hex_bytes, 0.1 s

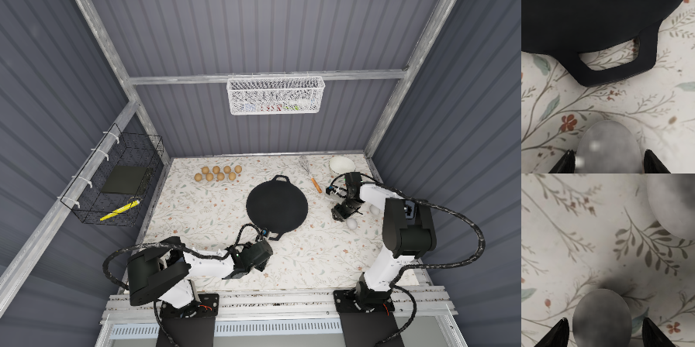R 336 858 474, -11 98 14, 81 1 58, 57. L -14 869 315, 29 79 53, 87 1 -49, 54. Camera 890, -1 77 64, 100 2 0

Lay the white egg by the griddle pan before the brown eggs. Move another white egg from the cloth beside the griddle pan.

80280280A8028007F871880D8057FE80080080079B
